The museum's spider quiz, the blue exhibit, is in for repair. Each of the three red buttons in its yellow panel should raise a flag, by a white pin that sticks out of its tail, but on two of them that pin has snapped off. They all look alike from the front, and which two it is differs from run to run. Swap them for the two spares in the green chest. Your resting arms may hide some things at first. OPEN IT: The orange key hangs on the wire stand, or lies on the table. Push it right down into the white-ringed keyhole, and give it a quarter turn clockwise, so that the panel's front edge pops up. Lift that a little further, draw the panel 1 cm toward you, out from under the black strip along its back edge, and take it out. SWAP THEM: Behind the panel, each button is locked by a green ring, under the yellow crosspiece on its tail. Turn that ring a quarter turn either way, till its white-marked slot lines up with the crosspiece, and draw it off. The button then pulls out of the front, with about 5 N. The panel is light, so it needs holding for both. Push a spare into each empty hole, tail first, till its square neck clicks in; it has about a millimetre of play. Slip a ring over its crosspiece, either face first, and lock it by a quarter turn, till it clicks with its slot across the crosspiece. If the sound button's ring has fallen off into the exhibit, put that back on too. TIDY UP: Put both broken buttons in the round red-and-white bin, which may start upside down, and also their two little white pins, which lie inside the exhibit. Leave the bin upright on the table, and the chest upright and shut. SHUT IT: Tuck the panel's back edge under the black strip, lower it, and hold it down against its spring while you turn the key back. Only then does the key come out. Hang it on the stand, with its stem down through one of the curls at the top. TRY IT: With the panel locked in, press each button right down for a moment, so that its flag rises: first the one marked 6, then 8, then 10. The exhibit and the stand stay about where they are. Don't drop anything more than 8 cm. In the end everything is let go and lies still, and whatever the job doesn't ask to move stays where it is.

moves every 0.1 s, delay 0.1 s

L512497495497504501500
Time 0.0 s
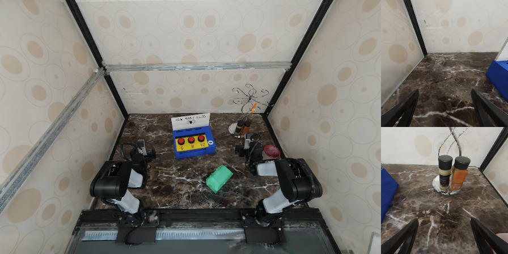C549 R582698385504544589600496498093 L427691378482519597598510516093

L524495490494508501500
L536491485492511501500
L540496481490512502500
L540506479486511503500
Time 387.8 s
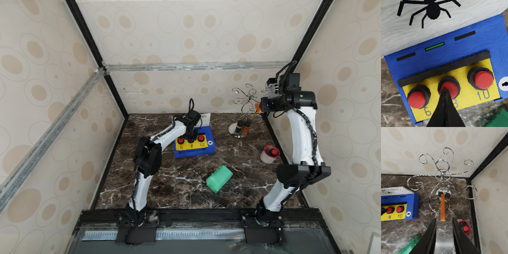C549 R590624393498571570600499504027 L497693394505593537598502481000

L505502499
L505502499
L505504499
L505505498
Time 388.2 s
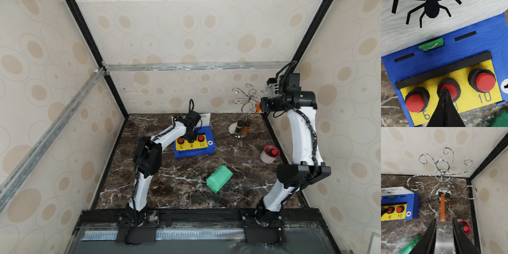C549 R590624393498571570600499504027 L498694394506592538598502481000

L504505498
L504506497
L504506496
L503506495
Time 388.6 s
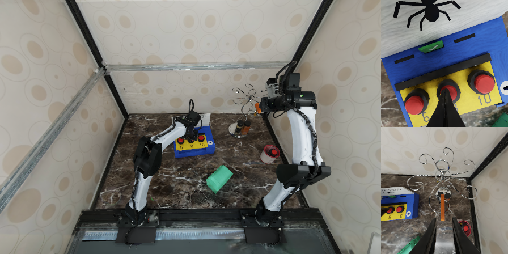C549 R590624393498571570600499504027 L498694395506592539598502481000

L503506495
L503506495
L503506495
L503506495
L503506495
L503506495
L503506495
L503506495
L503506495
L503506495
L503506495
L503498496498501499500
L504490498499501499500
L511484499
L519478500
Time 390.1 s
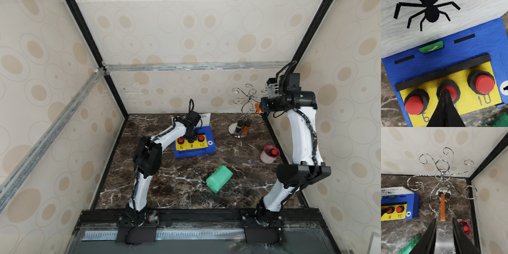C549 R590624393498571570600499504027 L498694395506592539598502481000

L531476499
L539478496
L529482493
L523483493
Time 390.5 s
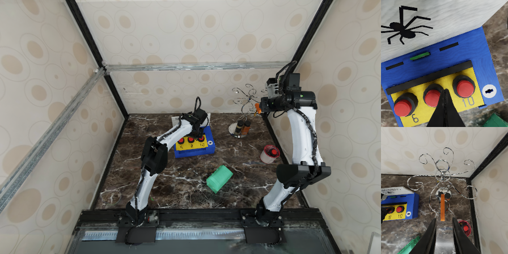C549 R590624393498571570600499504027 L508692397507592539598502479000

L519483495499500499500
L514481499
L510486498
L506490494
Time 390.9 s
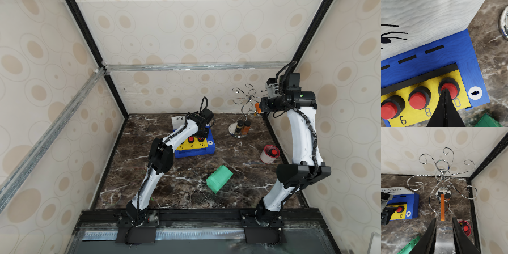C549 R590624393498571570600499504027 L514692397506592538598502479000

L505490496
L505489498
L505489498500500497500
L505489498500501497500
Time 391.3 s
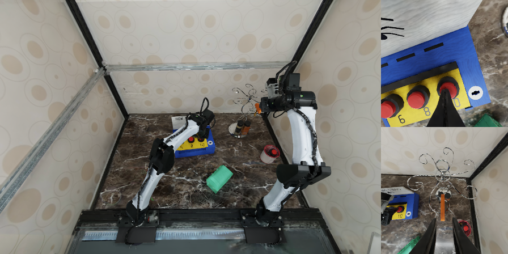C549 R590624393498571570600499504027 L514693396505593537598502480000

L505492498500501497500
L505494497500501497500
L505497497501501497500
L505500497500501497500
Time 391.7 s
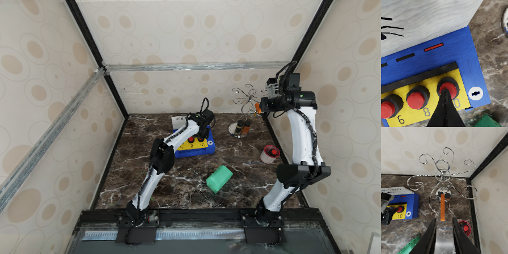C549 R590624393498571570600499504027 L514693396505593537598502480000

L505500497501501497500
L505499497500501497500
L505502498500501497500
L505505497499501497500
